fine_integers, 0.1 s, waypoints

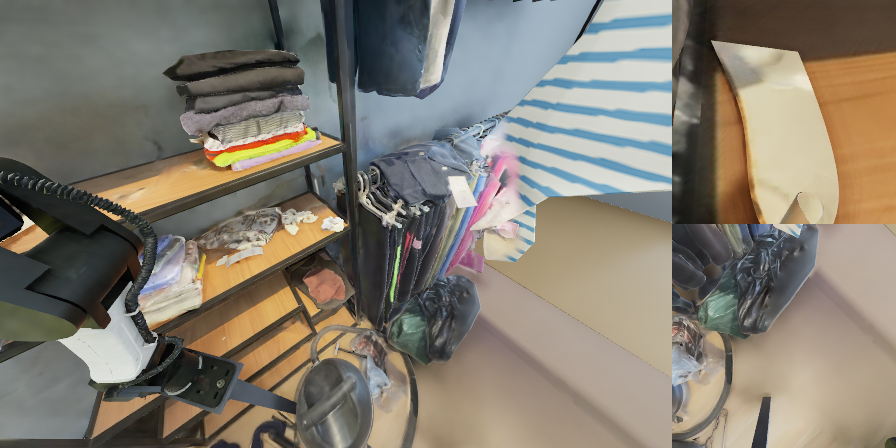R 271 -445 599, 47 0 -88, 1 -100 1, 94. L 72 623 618, 75 50 -44, 57 -82 3, 27. Camera -4 25 768, 71 23 -67, 21 -97 -11
27149,-44467,59884,30421,102,7684,9400,7242,62278,61820,-23229,-7492,-14714,2698

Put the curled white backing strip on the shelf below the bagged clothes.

27149,-44466,59890,30420,102,7688,9400,10643,58312,64984,-23082,-7476,-14383,2424
